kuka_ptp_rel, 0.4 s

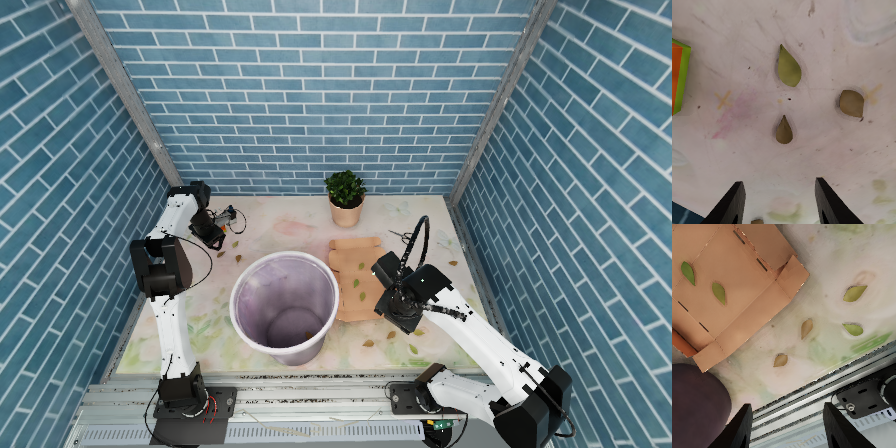R joints 34 64 61 -78 3 69, 164 -207 157, 15 3 -99, -57 -81 -12, 50. L joints 7 134 123 -76 -1 45, 463 360 71, 4 2 -100, -63 -78 -4, 47. Camera -125 -45 883, 64 -2 -77, -1 -100 2

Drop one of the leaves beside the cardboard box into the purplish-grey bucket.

R: PTP_REL {A1 -4.41, A2 3.14, A3 -8.33, A4 6.23, A5 -1.09, A6 5.45}
R: GRIP(50.8)
L: GRIP(48.7)
